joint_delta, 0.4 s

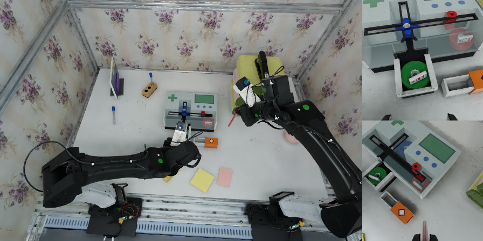R joints 23 73 76 -51 -11 -13, 300 -139 266, 53 43 -73, 64 -77 2, 6. L joints -65 75 41 -15 -43 -38, 235 63 134, 82 -16 -55, -19 -98 0, 46. Camera -157 49 885, 54 2 -84, 5 -100 1

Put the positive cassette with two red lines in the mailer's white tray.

R500500500500500500494 L497513490524477486501
